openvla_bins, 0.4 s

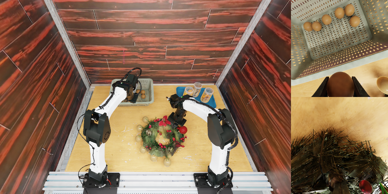R 187 201 903, -15 76 64, 79 48 -38, 0. L -100 12 936, 0 23 97, 94 34 -8, 38. Camera 892, -1 -64 -77

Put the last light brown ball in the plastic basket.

128 128 128 128 128 128 2 104 106 148 133 115 115 89
